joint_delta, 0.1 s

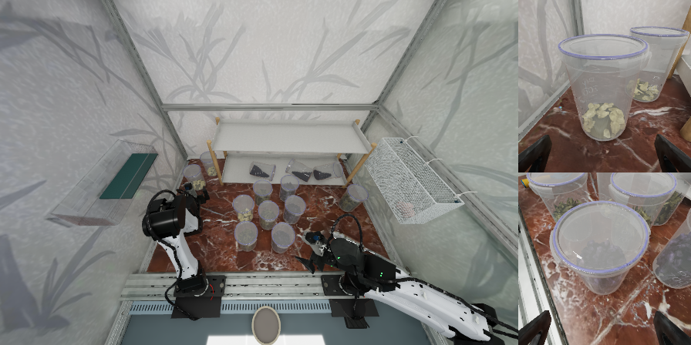R joints 58 22 18 -32 1 0, 118 -116 121, 44 69 -58, 84 -54 -1, 94. L joints 14 115 28 78 0 -1, 428 412 80, 95 25 -17, 26 -97 1, 94. Camera -53 61 802, 64 0 -77, -1 -100 0

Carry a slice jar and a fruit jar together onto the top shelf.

R501529489542497497500 L501504513504500507500
